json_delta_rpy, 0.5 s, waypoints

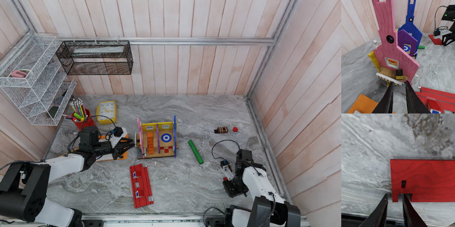R 136 -338 13, 1 0 -100, 29 -96 0, 27. L 321 114 126, 40 -85 -35, -91 -42 -1, 25. Camera -124 -62 877, 64 -1 -77, -1 -100 0

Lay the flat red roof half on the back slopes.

{"right": {"rotation": {"roll": 0.0, "pitch": 0.0, "yaw": -0.1}, "grip": 0.00}, "left": {"grip": 0.26}}
